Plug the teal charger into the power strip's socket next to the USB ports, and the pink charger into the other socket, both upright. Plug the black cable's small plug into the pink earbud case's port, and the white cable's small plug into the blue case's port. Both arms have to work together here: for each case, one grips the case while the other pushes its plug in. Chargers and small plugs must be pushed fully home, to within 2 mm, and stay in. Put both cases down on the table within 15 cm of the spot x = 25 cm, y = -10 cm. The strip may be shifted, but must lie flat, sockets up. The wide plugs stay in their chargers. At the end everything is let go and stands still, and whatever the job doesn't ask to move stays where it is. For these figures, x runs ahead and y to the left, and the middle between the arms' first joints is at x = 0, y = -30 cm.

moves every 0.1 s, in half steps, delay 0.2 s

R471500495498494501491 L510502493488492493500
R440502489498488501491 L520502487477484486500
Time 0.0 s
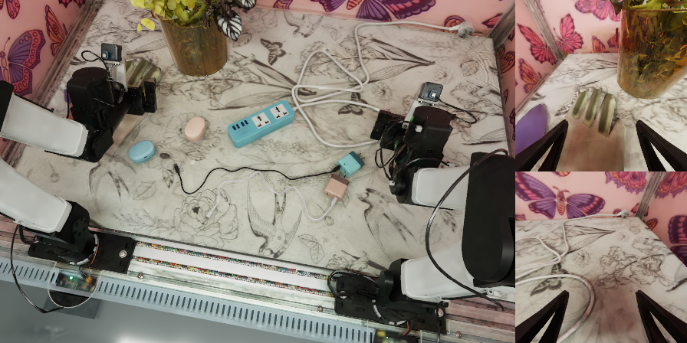C564 R584661356529544585595496469095 L429658384506538592599506491095

R417502482497484499487 L525498486473478480495
R415498479498486501491 L519488492474474479495
R428492480498492501495 L506498491474472481500
R432494480498494501500 L505506485470472484500
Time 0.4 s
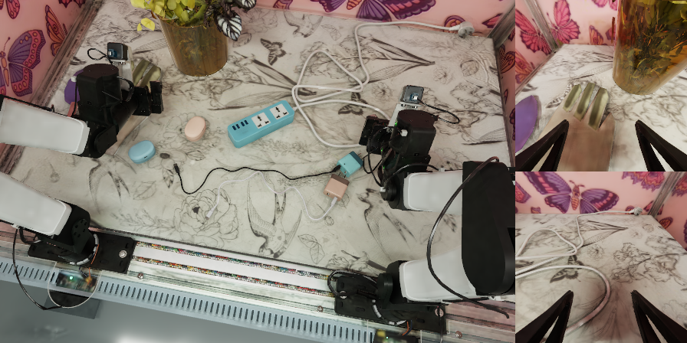C564 R569662354519546587598495482078 L434659382505549587600496497090

R430498476498494501500 L507504481470472484500
R434502476497494502500 L509496485473474484500
R434502476497494502500 L507494486475474483500
R434498479497494502500 L509494485475474483500
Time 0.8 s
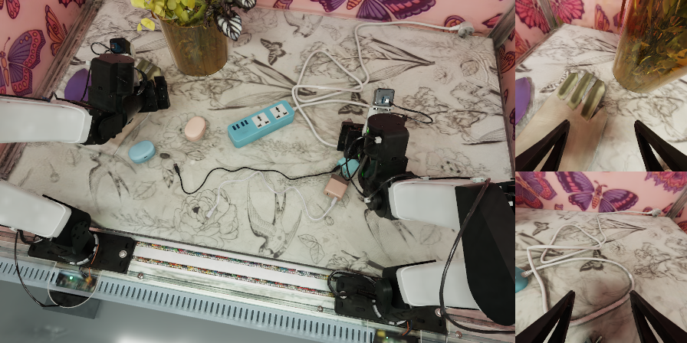C564 R557662352511547587599495490078 L437660380501561580599490506090

R435496480498494501500 L509494485476474485500
R431494482498494501482 L511494483473474484500
R429488486501494502482 L511498483473474484500
R431484492502494503490 L510502482472474487500
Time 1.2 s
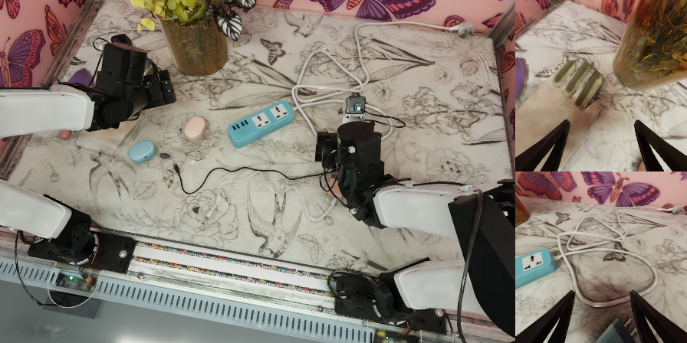C564 R544664348504551586600494499070 L440660378500570572597482517090

R430482495502496503500 L512508478470476486494
R429488494500496504500 L514508477469476485494
R430492491499494503500 L515504479471478485500
R429496489498494501500 L517504479470478484500
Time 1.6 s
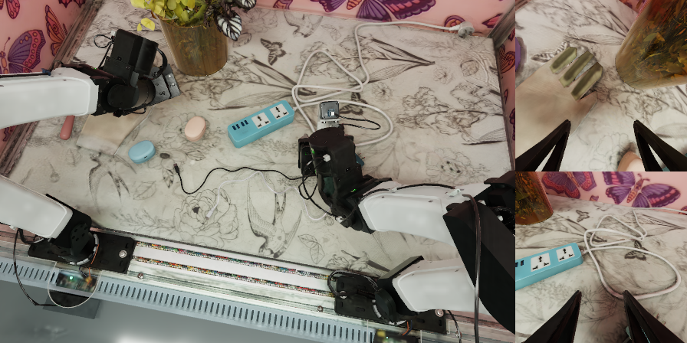C564 R529662345495551586599495509060 L443660376498579561592477532085

R427494490498494501500 L520504475469478485500
R426494493498494501500 L518504476469478485500
R426492493499494503483 L520504475469478485500
R425494491498494501483 L519504474469478485500
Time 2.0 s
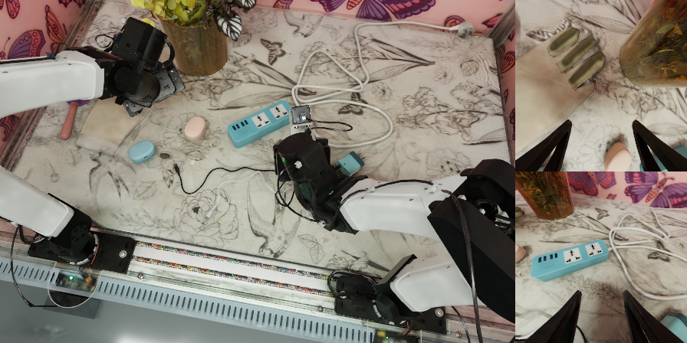C564 R517663342488552584599495517060 L446660375500586551587475542085

R427494490498492501491 L519504474469480485500
R424494490498492501500 L520504473469480485500
R422494491498492501500 L521502474467480483500
R424496490498492501500 L521502474469480485500
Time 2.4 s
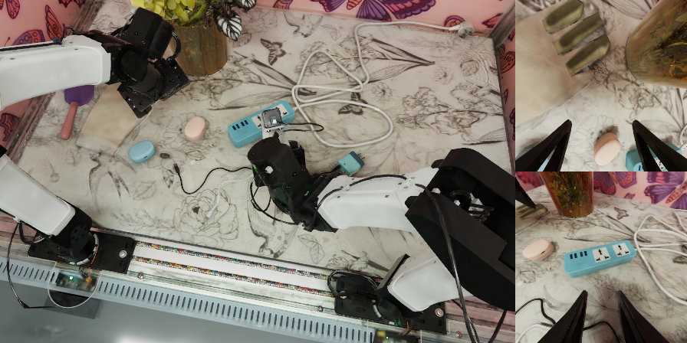C564 R503663339480554582597496526043 L449661372504592538579474555085

R422496491497492502500 L521500474469480485494
R421496489497492502500 L520500473469480485494
R424496490498492501500 L518500472469480485500
R420496487498490501487 L518500472469480485500
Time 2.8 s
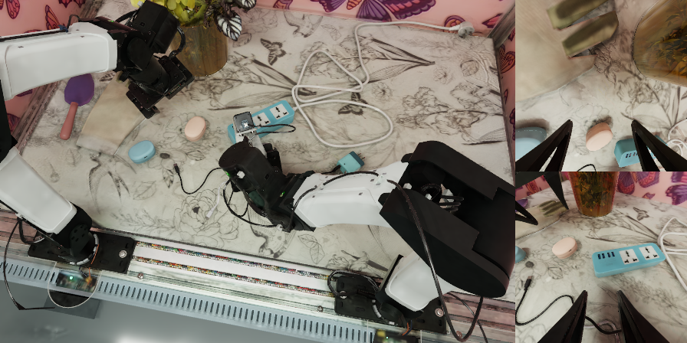C564 R491663337474555579595497533043 L453661370509596528573475564080

R420498487497488499487 L520500473466478484500
R421496489496488500493 L519500474467480486500
R418498487496488500495 L519500474466478484500
R416500485496486500495 L516500473467478486500
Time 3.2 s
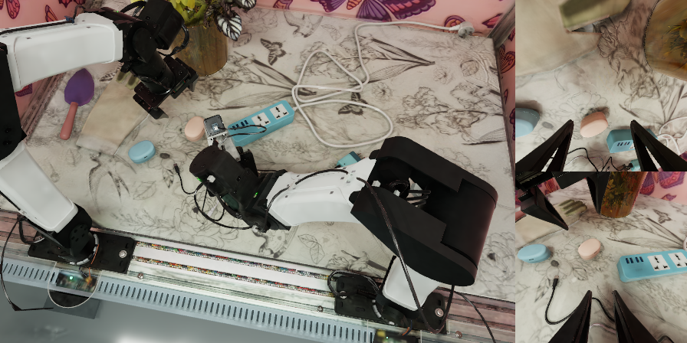C564 R476662335467556576591498541030 L458661367516598514564478574080

R420504483496486500500 L515498476467478486500
R446504487496490500500 L509498480475484490500
R461516492496494500500 L514496477471482488495
R471524495 L517496475467480486495
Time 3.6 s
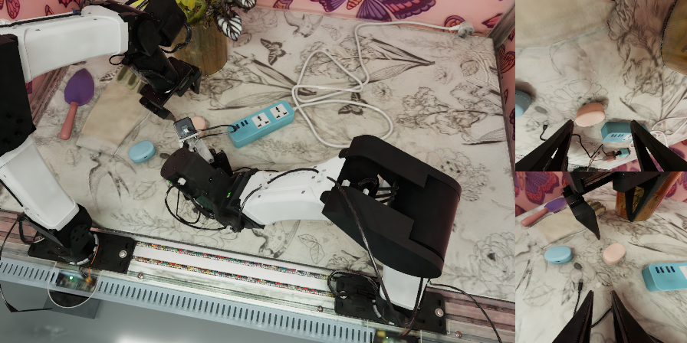C564 R466663333462557573588499547026 L461662365522597506557482580080

R472524497498496501500 L515496479471480488500
R479514497 L517498475467478486500
R481496500502498506500 L516498473464478485500
R483486504503500508500 L516496477467480486500
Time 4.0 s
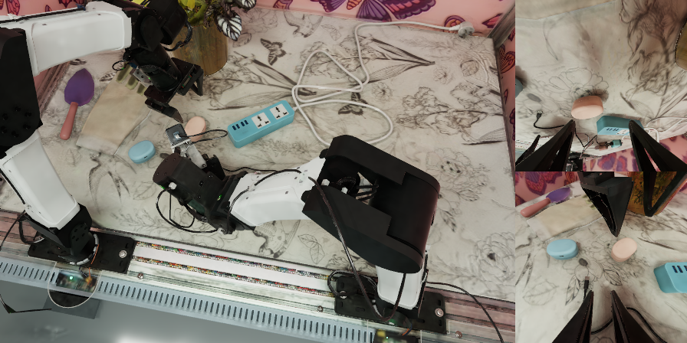C564 R464668332463560571588497548026 L464662363530595496548488587075

R483488504502500506500 L511502481472484490500
R485490503502500506500 L508506483478488493500
R485490503502500506500 L506510484482490495500
R487492501 L503512486483490496500
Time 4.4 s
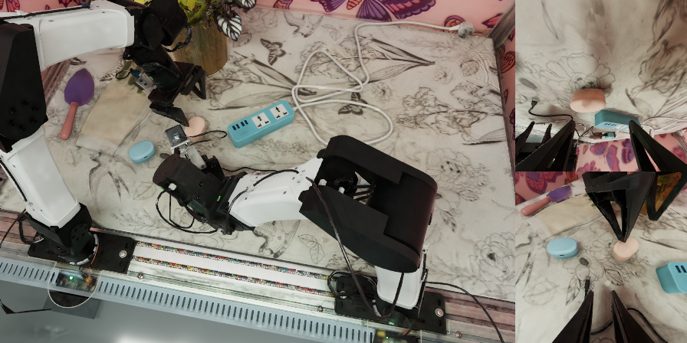C564 R464667332462559571588498548026 L466662362536593490542494590075

R489494502 L501516487483492496500
R494498502 L499516487486494500500
L496512486487494501500
L493508485489496502500
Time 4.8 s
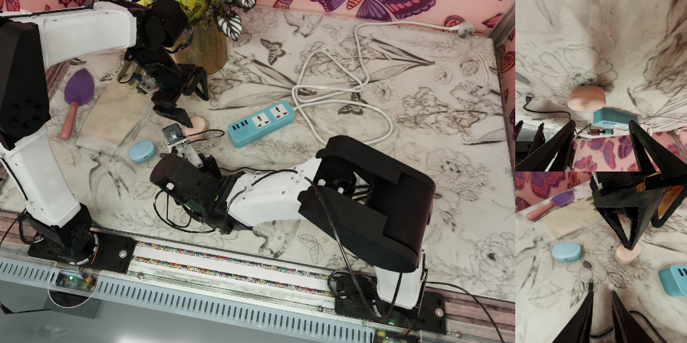C564 R462666332461558571587499548026 L468663362539591488540496592075

L493508485489496502500
L493508485489498502500
L493506485489498502500
L491506487489498502500
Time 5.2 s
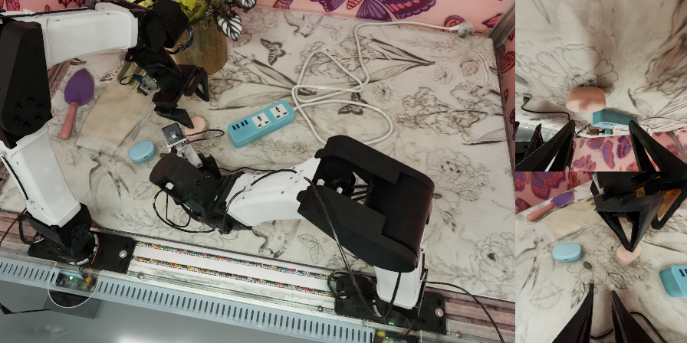C564 R462666332461558571588500548026 L468664362539591488539496592075

L492506488492498503500
L495502492494498502500
L497502492
L498500497
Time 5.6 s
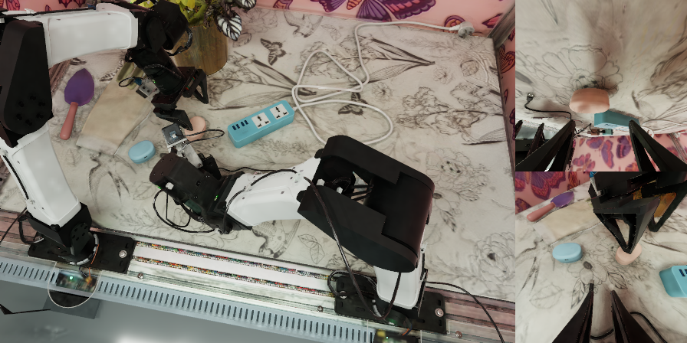C564 R462666332461558571588500548026 L467664360538591484538500592075

hold
hold
hold
hold
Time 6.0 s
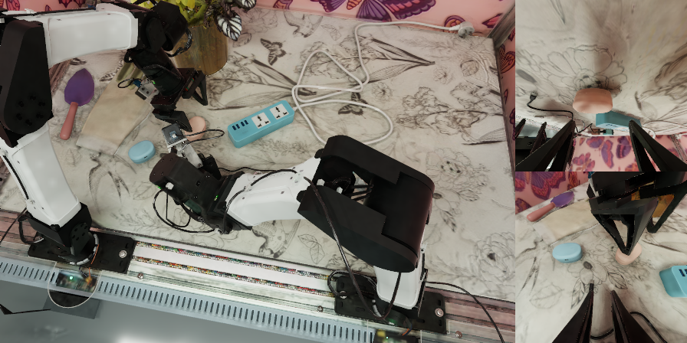C564 R462666332461558571588500548026 L467664360538591484538501592075

R487506499 L497514488500498500500
R476512499500502500500 L493528474500496500500
R470514498 L494538476
R473514499501504497500 L502528496508498497500
R488508500501506497500 L511512517515498493500
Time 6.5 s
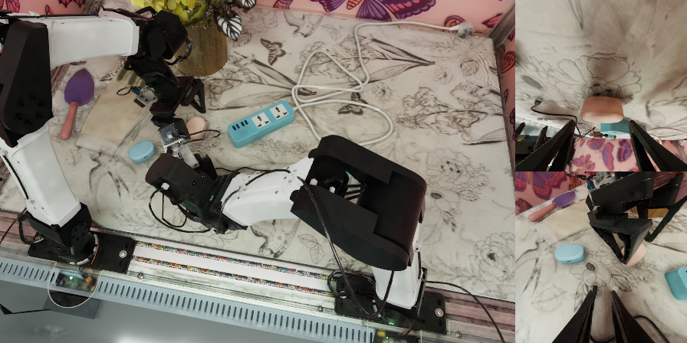C564 R458668332460558571587501549026 L464671354536591479537507593075

R502504503501506497500 L514508522515500493500
R513504501501506494500 L511506517511500495500
R516506502501506494500 L510502515509500496500
R516506502501506494500 L509502511508500497500
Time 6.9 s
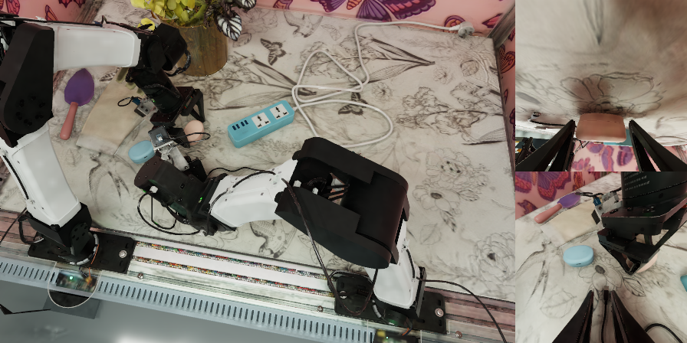C564 R455668332459557571587502549026 L465674355538591482536504593075

R513506501501504494500 L507500507506500498500
R513506501501504494500 L506500506
R509504499 L506498506
R506504498 L506498506
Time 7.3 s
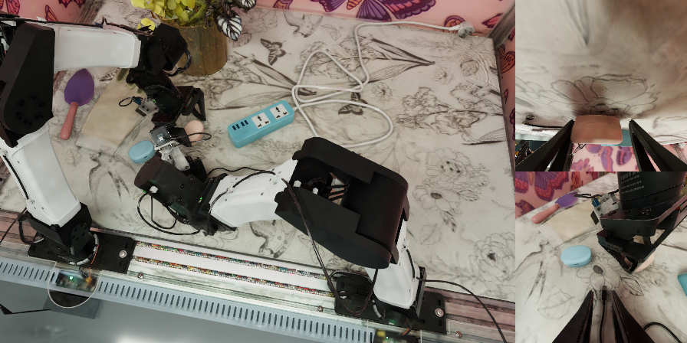C564 R456668332461557572588501547026 L465674356538591483536502593075

R503504498 L503496505504502500489
L502496503503502501489
L500494504503500501482
L500492504503500501487
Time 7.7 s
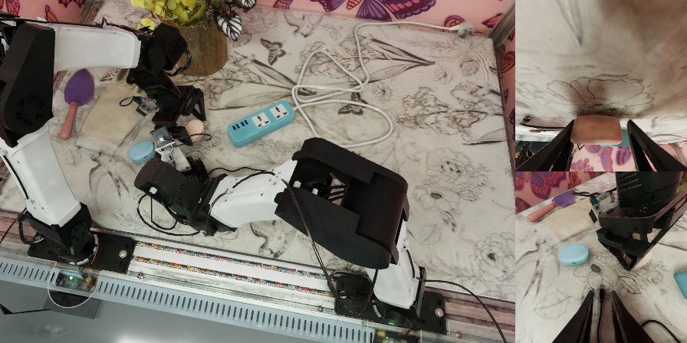C564 R456668332462558573589499546026 L465674356539591484535501594062

L500490504503500501460
L500490504503500501460
L498476501503508501460
L496462498503516501460
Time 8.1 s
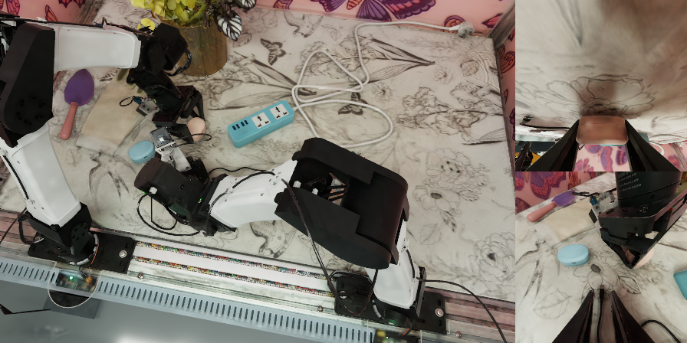C564 R456668332462558573589499546026 L465674356539591484535501594057

L492464491503530501490
L490468488504540500490
L488478482504548500490
L486484478503552501490
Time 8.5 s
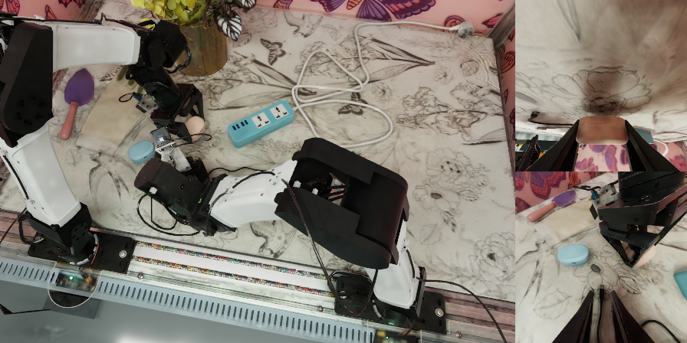C564 R456668332462558573589499546026 L465671355537591481544501590057

L484488479501556502490
L483494478501556502490
L484498475498558501490
L483498473498558501490
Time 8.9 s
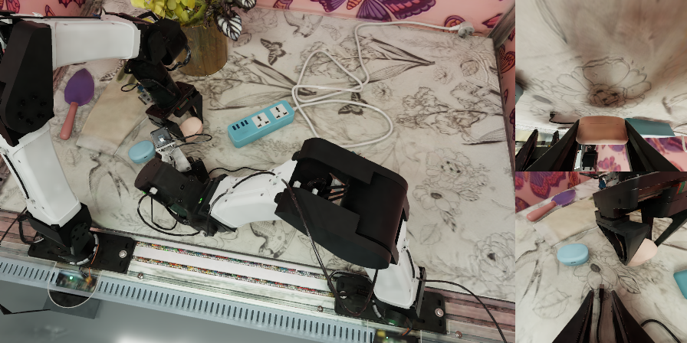C564 R457669332463558572589499546026 L463670353531591474566499575057

L485500477498552501490
L485504481499546503490
L489506483499536503490
L492508491499526503490
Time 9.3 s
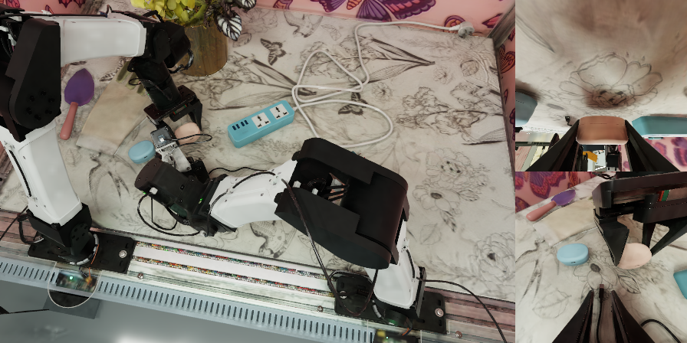C564 R457669332463558572589499546026 L461671350525591468580499560057

L494510494498516501490
L495512496498510501490
L496508498497508502490
L496506498498506501490
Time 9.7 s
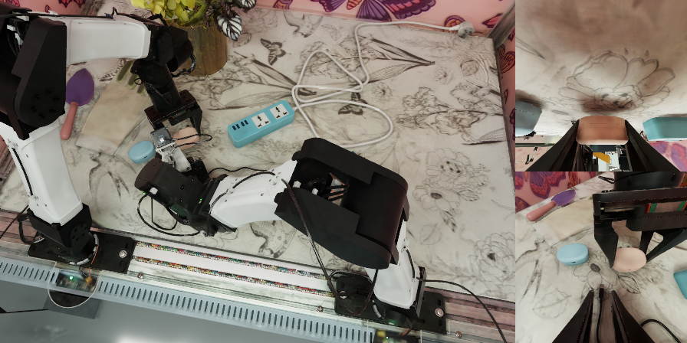C564 R457669332463558572589499546026 L460673349522591466585499553057

L496504498
hold
hold
R496510505500502500500
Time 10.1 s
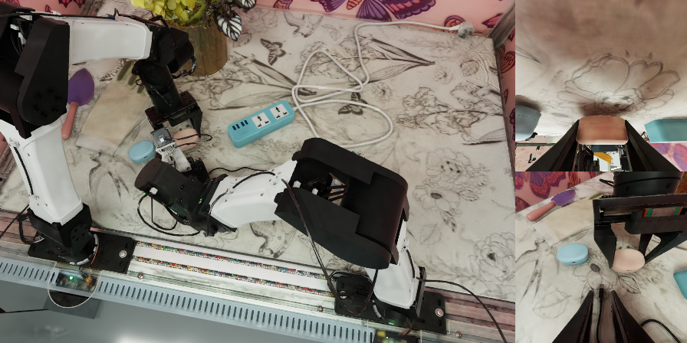C564 R457669332463558572589499546026 L460673349522591465585499552057

R491522508500506500500
R491530508
R489526509
R488506510504504507500
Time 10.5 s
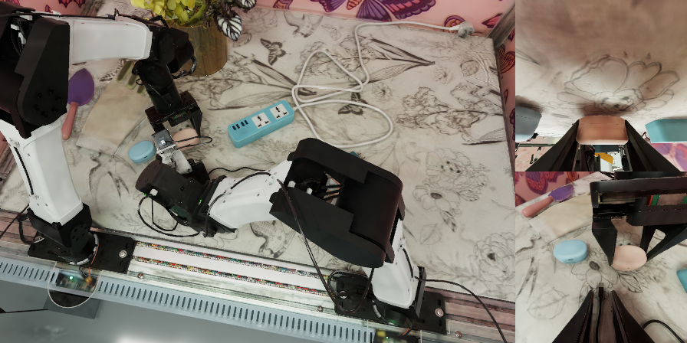C564 R457674332465560572589498546026 L460673349521591465586499551057

R488502510504502507500
R491506508
R494510506
R498510504
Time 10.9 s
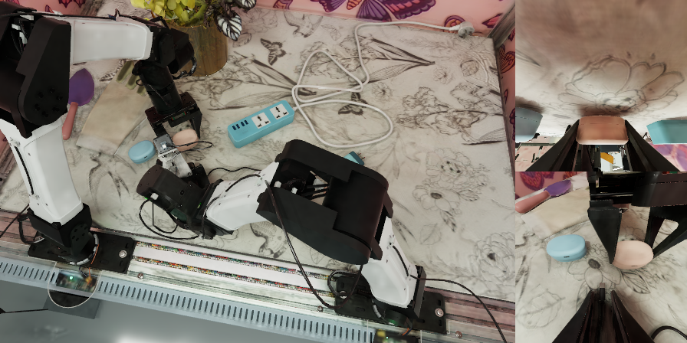C564 R456675332464558573589500545026 L460674349521591465586500551057

R499512503
R501512502498500497489 L502498503
R503512501498500497489
R503512501497500495494
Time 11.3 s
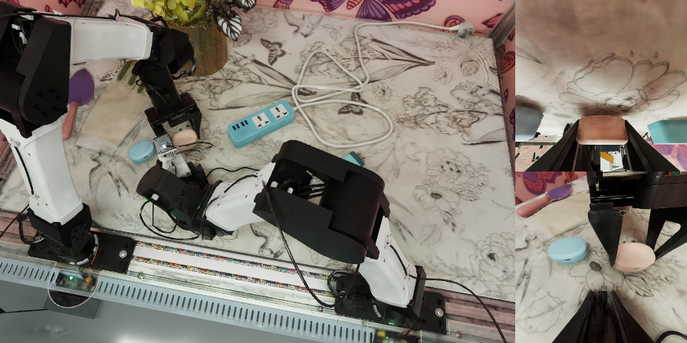C564 R455675333463556574590501544022 L460673348521591464586500551057

R503512501
R503512501
R503512501
R503510498497500495484
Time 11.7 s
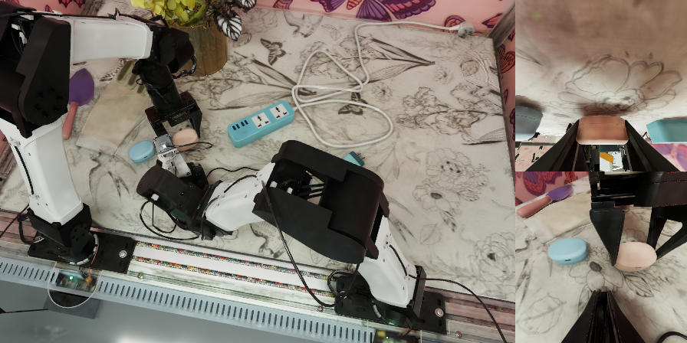C564 R455675333463556574590501544016 L460673349521591465586500551057

R505510497497500495484
R507506496498500494493
R508504497500500496493
R508482497500500496493
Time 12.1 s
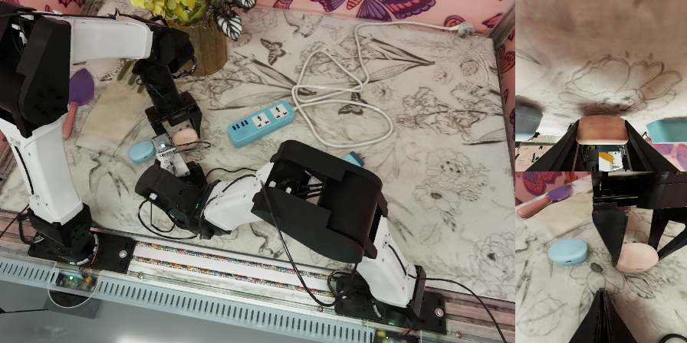C564 R455675333463557574590501544007 L460673349521591465586500551057

R509460499
R534456502500494496494
R554452503501492497494
R559450507502488503494
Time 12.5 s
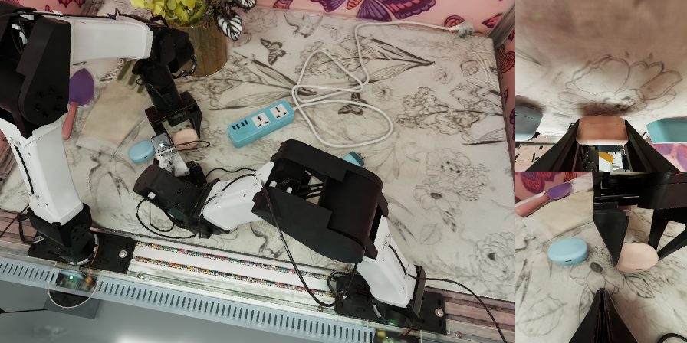C564 R457675332465560572589498545007 L460673349521591465586500551057

R539450513504490507494
R521452517507490510494
R508454519509490513494
R509454521510490512494
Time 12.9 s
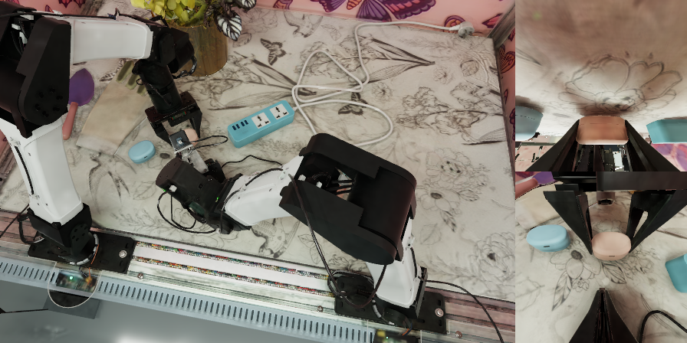C564 R466675333465563569588497548007 L460673349521591465586500551057

R511456521510492512494
R506456517510494512494
R496460517509496511494
R490462518509496511494
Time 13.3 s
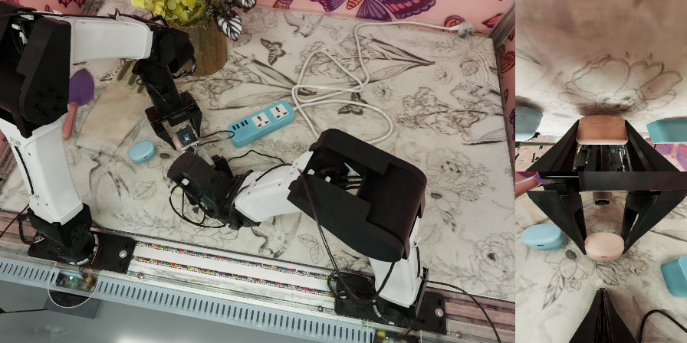C564 R468675335462563568586498551007 L460673349521591465586500551057

R488464522509498511494
R486468526509498511494
R484468523509498511494
R483468521509498511494
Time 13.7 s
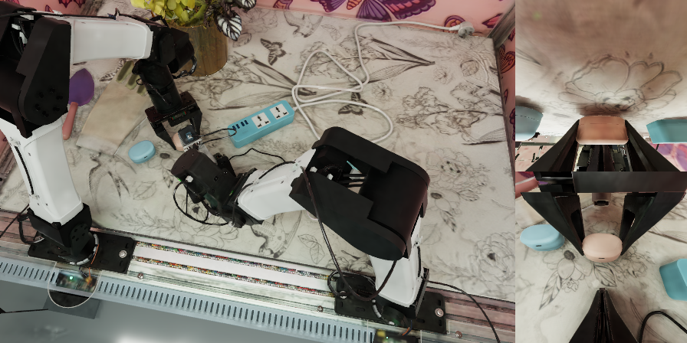C564 R468675335461563567586498551007 L460673349521591465586500551057

R483468518509498511494
R484468515509500511494
R484468515509500511494
R485468514509500511494
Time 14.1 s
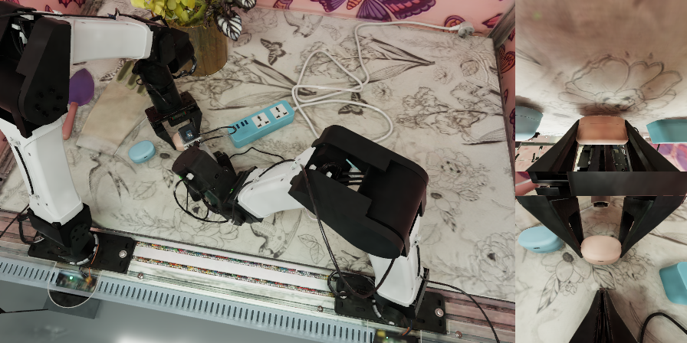C564 R468675336461562567586498552007 L460673349521591465586500551057

R485468514508500509494
R487470513508500509494
R489474509507500507494
R494480506504500507494
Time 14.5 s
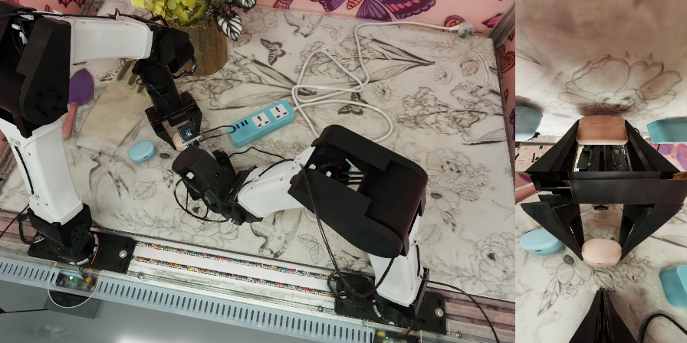C564 R467673338459560569585499552007 L460673349521591465586500551057

R497486502
R498490501
R500492500
R500492500
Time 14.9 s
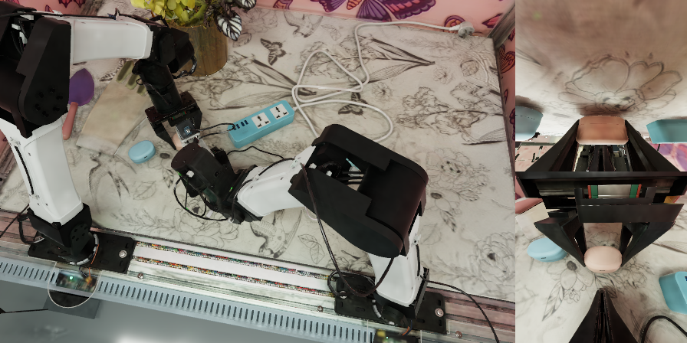C564 R466672338458559569585500552007 L460673349521591465586500551057

R500494500
R500494500
R500494500
R500494500
R500494500
R500496500
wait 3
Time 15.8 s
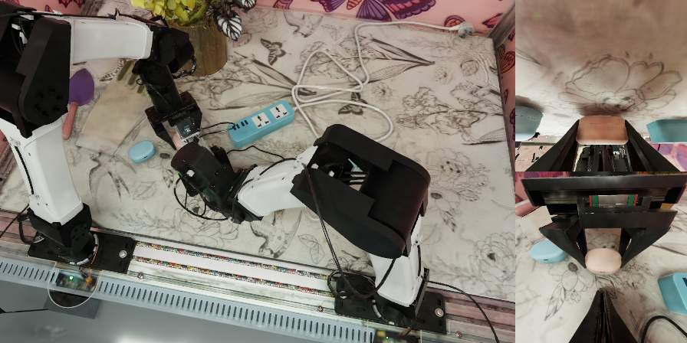C564 R466671338458558570585500552007 L460673349521591465586500551057

hold
R498494504506506501493
R493488507509512503493
R492488510509512503493
R491490515508510505493
R492498513504506502493
R493508512
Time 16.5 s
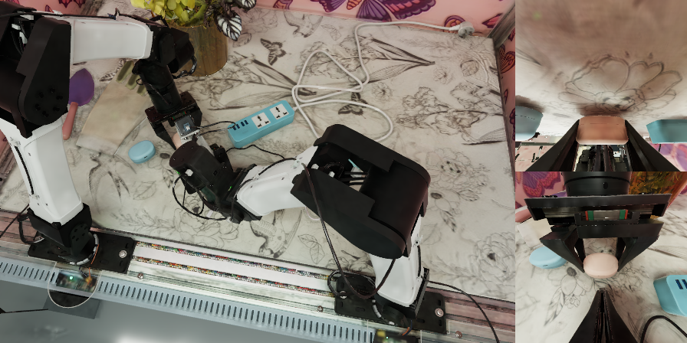C564 R466669340459555573587500549007 L460673349521591465586500551057

R495514510
R495518510
R494522509
R497526509500502496493
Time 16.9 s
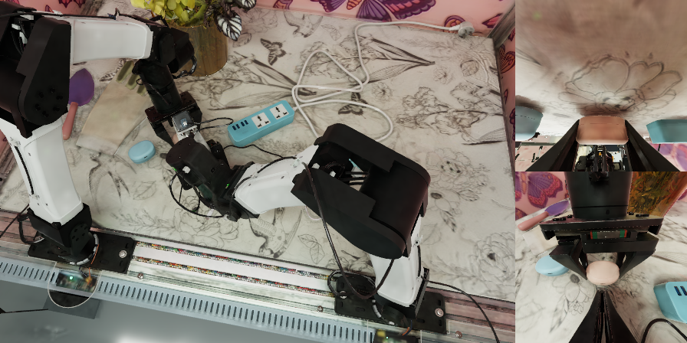C564 R464666341458553574587501549007 L460673349521591465586500551057

R500530507498502494493
R503534505497502492493
R502532503498502494493
R502530503498502494493
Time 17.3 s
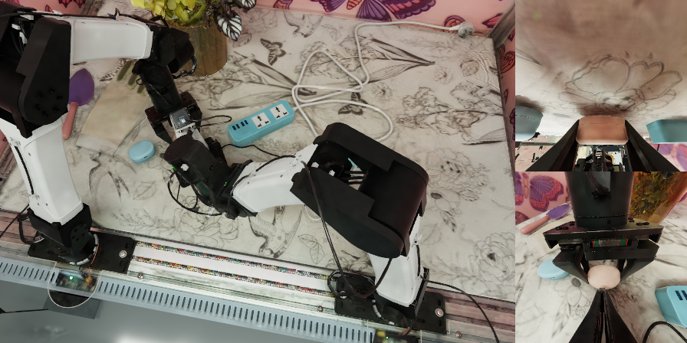C564 R463666342458552574587502548007 L460673349521591465586500551057

R502532503498502494493
R501526502498502494493
R506524498497502492493
R509524496496502493493
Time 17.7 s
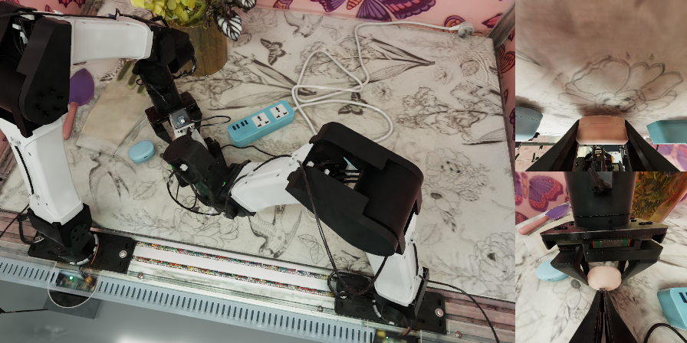C564 R462667343458551575588502548007 L460674349521591465586500551057

R510522493495500492493
R510522493496500493493
R507522493495500492493
R507522493496500493493
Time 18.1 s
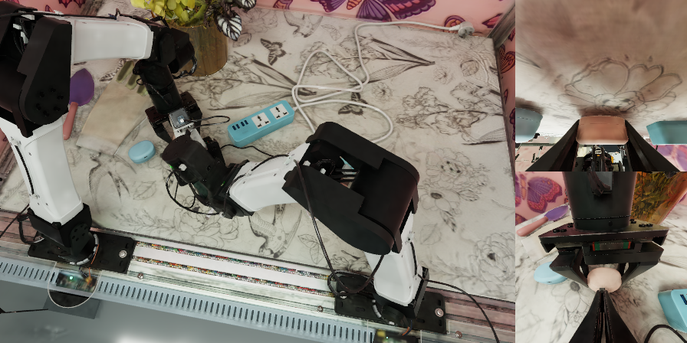C564 R462667343459551576588501547007 L460674349521591465586500551057

R507520493496498493493 L501498497
R507520493496498493493 L500496496
R507520493496498493493 L501496494
R507518493494498494493 L501496494
R507518493494498494493 L500496496
R507516493495498496493 L500498496
R506516494497498495493 L500498496
R507516493497500495493 L501498494
R507516493497500495493 L500498496
R507516493497500495493 L500498496
R506514494497500495493 L500498496
R507514496497500495493 L500498496
R506514494497500495493 L500498496
R506514494497500495493 L500498496
R506514494497500495493 L501496497
R507514496 L501496497
R506514494 L501496497
R506514494 L501496497
R506514494 L501496497
R508510487498500497493 L502498499
R511506481499500498493 L500500500
R511504481
R514506481
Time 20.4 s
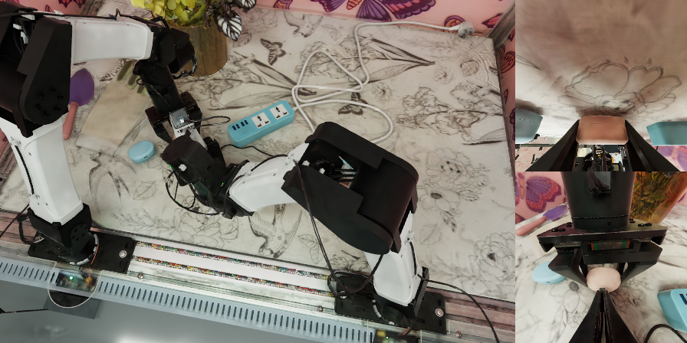C564 R463667343459550576588501547007 L460674349520592465586500551057

R511508483
R510512486
R494486502503502508493 L501504509
R474456515509502518493 L500508522511502502490
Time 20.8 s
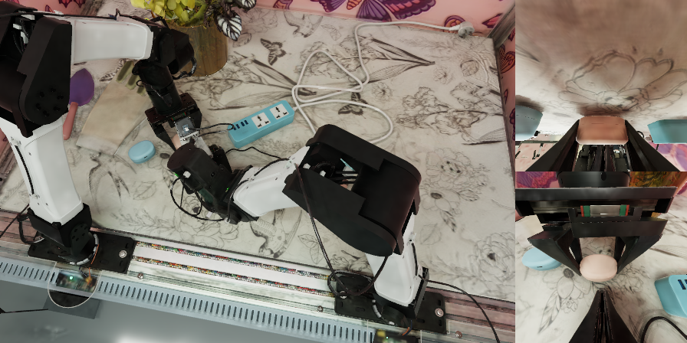C564 R468675339464559573588495548007 L460673346522589460586502551057

R475462514508500516493 L499510524514502503490
R475464514508500516493 L499510524514502503490
R474468515508500516493 L500508522511502502490
R473468513508500516493 L500506514508502502490
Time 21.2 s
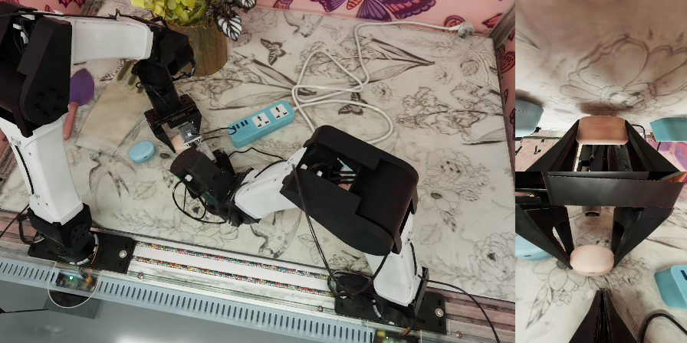C564 R468675339464559573588495547007 L460673347521590462586501551057

R474468512508500516493 L501504509
R474466512507500515493 L499502503
R474468512507500515493
R474468512507500515493
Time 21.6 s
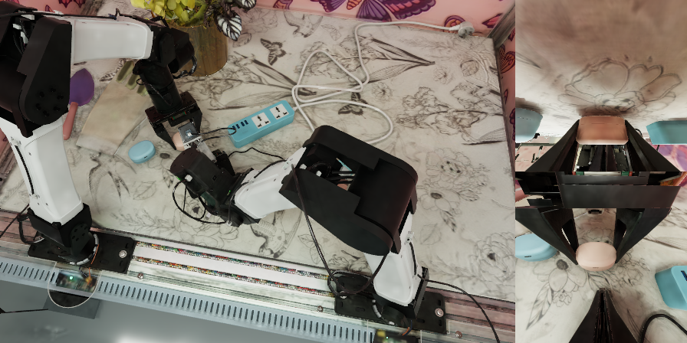C564 R468675339464558573588495547007 L460674349520592465586500551057

R474468512507500515493
R476468511509500513493
R476468511509500513493
R478468510509500513493
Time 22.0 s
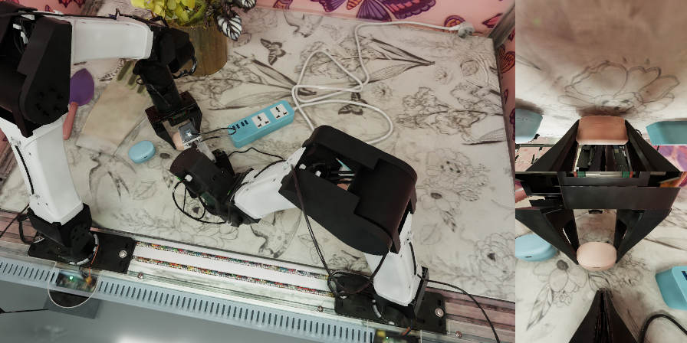C564 R468675339464558573588496547007 L460674349520592465586500551057

R479468511506500513493
R482468509505500511493
R484470508507500510493
R487470509507500510493
